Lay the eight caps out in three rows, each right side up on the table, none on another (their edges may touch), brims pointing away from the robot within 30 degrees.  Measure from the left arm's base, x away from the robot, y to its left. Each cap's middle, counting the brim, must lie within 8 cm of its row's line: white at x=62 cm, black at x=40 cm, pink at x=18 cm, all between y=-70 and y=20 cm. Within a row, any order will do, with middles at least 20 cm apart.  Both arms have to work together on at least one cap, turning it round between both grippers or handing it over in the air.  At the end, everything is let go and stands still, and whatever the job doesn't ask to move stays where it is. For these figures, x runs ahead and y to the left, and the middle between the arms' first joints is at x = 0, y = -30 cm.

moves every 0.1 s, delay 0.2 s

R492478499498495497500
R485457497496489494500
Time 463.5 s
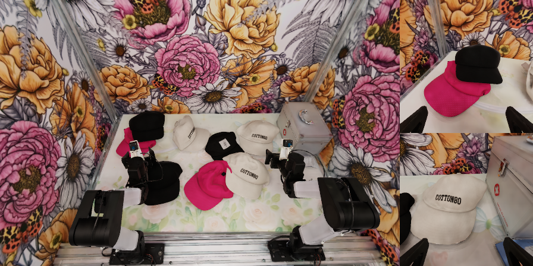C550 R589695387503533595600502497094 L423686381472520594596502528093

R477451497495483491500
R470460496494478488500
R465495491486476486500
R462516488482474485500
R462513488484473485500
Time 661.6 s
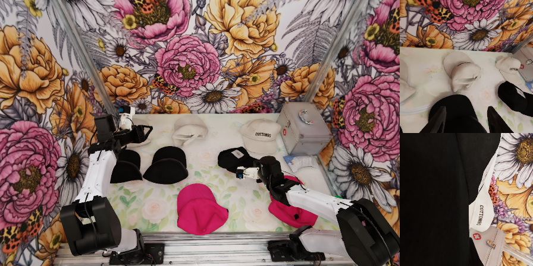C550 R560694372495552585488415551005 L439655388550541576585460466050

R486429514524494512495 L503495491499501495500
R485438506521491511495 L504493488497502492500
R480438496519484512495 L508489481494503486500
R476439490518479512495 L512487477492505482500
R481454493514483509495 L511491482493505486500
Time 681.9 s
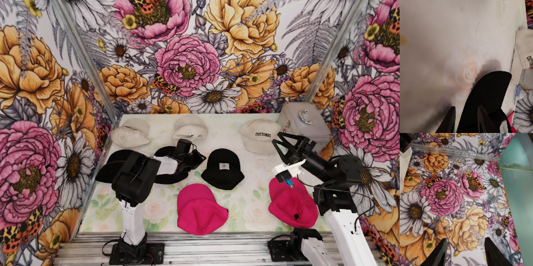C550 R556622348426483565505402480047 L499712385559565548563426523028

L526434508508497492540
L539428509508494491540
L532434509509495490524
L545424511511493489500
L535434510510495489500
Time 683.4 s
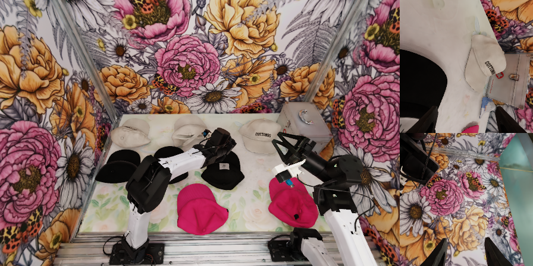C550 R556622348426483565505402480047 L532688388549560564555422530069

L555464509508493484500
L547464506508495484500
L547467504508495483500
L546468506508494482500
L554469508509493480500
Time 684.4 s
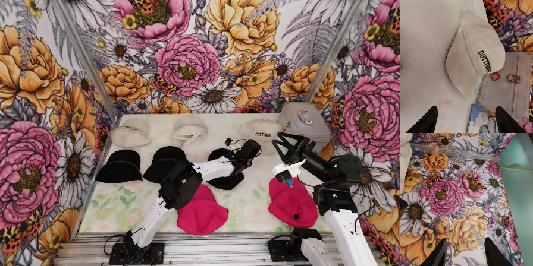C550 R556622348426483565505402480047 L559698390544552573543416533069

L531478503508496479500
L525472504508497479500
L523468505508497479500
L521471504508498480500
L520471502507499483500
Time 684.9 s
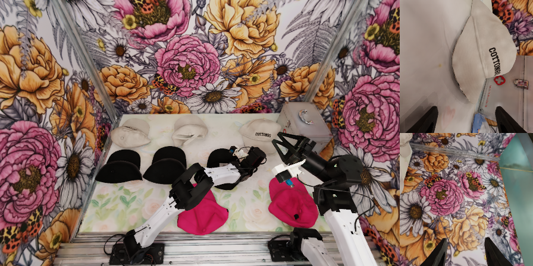C550 R556622348426483565505402480047 L565708391542546578534412534069

L520471500506500484500
L520471499506501485500
L519474499505501485500
L519477499505501486500
L518480498504501487500
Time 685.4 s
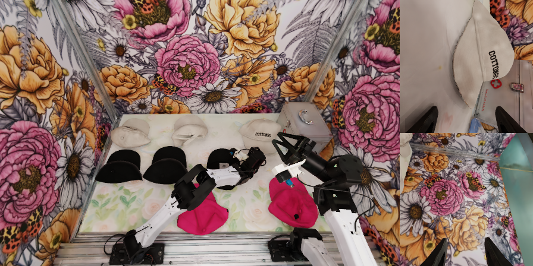C550 R556622348426483565505402480047 L566710392541541581527409532069

L518483497504502487500
L517483496503502489500
L517483496502503490500
L516484495502503491500
L516483495502504492500
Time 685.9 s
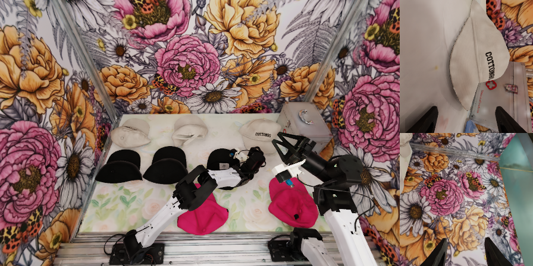C550 R556622348426483565505402480047 L567709393541536584521407530069

L516484495502504492500
L516484495501504492500
L515484495501504493500
L513484496501503494500
L509484498502503495500
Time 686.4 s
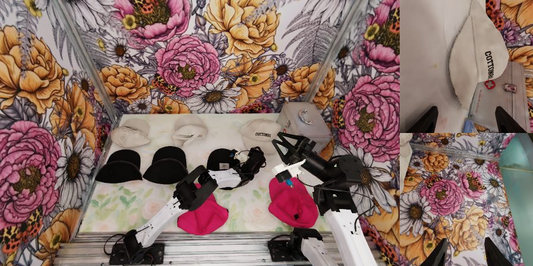C550 R556622348426483565505402480047 L568709393542535584519406530069

L505485501502501496500
L502488503502500497500
L500489504
L499491504
L499493503
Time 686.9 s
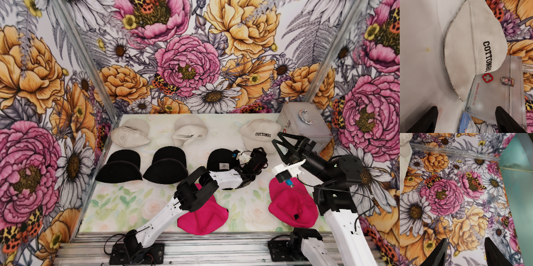C550 R556622348426483565505402480047 L571708391546534582517406529069

L499495501
L500496500
L499496501
L499496501
L499496501
L500497500
L500496500
L500496500
L499497501
L499497501
L500497500
L502500503500501500500
L504503507501502500500
L505505510501503501500
L506512511500504503500
L504522512499504504500
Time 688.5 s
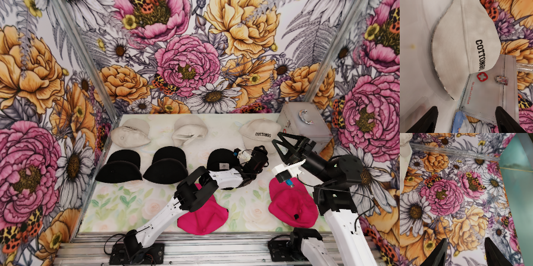C550 R556622348426483565505402480047 L573704392548530583514405527069

L503532511497503506500
L503538511496502507500
L505538512495502507500
L503535508495502507500
L502534508495502507500
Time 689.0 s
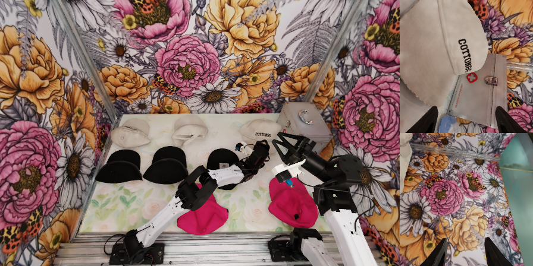C550 R556622348426483565505402480047 L576699397549526583512403523069

L501534508495502507500
L502534509496501506500
L500536506495501507500
L499538506495501507500
L500537506495501507500
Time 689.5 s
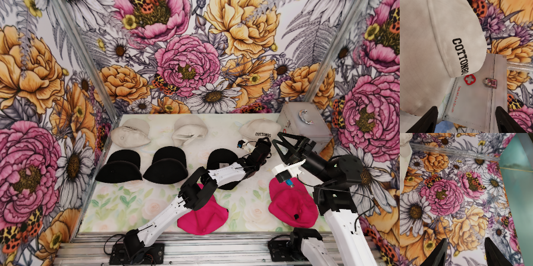C550 R556622348426483565505402480047 L578699401550525583512403523069

L501535508496502506500
L500535507495502507500
L498536504495501507500
L497536502495501507500
L496536500495501507492
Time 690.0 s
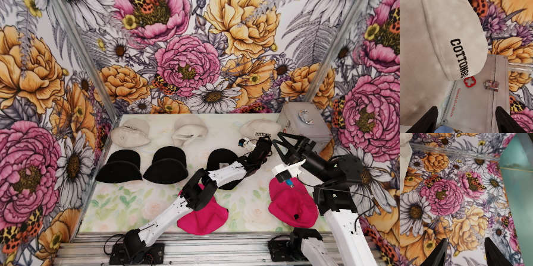C550 R556622348426483565505402480047 L580699403550526583512403523069

L497535500496501506492
L497535500496501506484
L497531500496501505484
L497521500497501504484
L498507501499501501484
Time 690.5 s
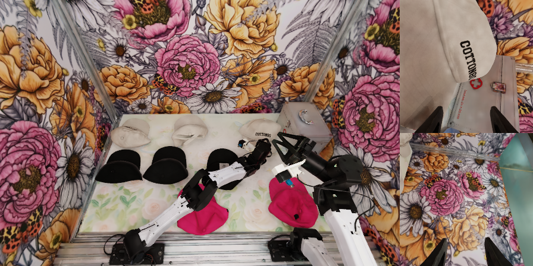C550 R556622348426483565505402480047 L580705403549530582516405525053

L499499500500500500484
L500499500500500500484
L500499499500500500484
L500499499500500500484
L500498499500500500487
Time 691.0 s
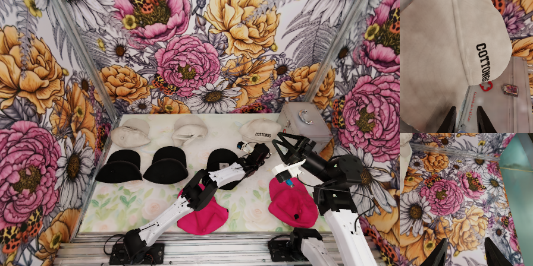C550 R556622348426483565505402480047 L579709403549533581518405527023

L500499499500500500490
L500499499500500500494
hold
L501497499
L501495500
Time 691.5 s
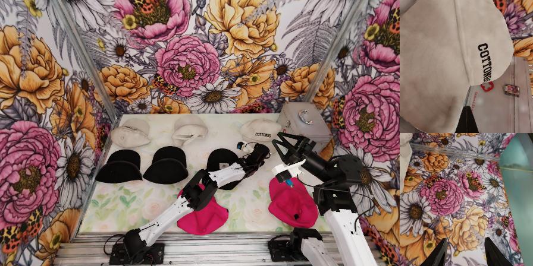C550 R556622348426483565505402480047 L579709403549533581519406527000

L501495500
L501495500
L501495500
L501495500
L501496500
L501496500
L501496500
L501496500
L501495500
L501495501
L500495501
L500496501
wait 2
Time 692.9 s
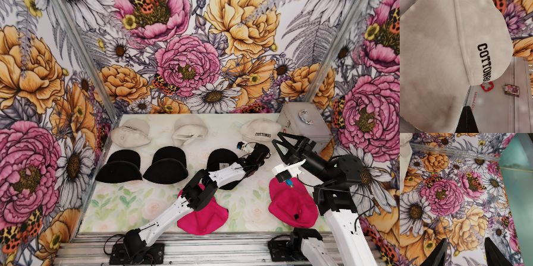C550 R556622348426483565505402480047 L579709403549533580519406527000

L495496493
L490493485501500499500
L486490480501500499540
L488479482503499496540
L496473487504499494540
L497485488503500496531
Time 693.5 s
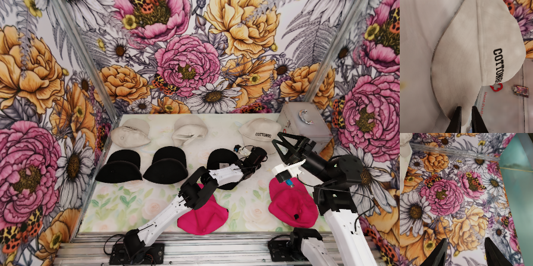C550 R556622348426483565505402480047 L574712400548537580522407530026

L496494489502499497524
L495499493501499498510
L497495496
L500492499502499497500
L499495499
